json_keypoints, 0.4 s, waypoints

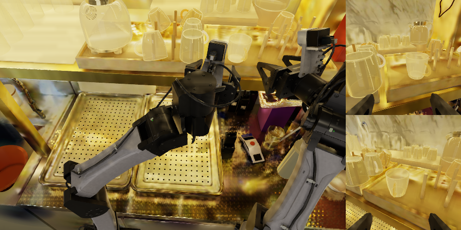R 284 -221 627, 90 43 -7, 43 -90 -1, 74. L 270 -81 618, 96 -26 6, -26 -97 -2, 74. Camera -184 -6 940, 67 4 -74, 7 -100 1
{"right": {"points": [175.9, -273.3, 635.3, 263.4, -178.9, 627.8, 304.2, -263.8, 626.9]}, "left": {"points": [154.6, -49.8, 610.6, 258.2, -126.2, 616.5, 282.5, -35.6, 618.6]}}

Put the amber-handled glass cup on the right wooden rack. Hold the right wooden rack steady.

{"done": true}
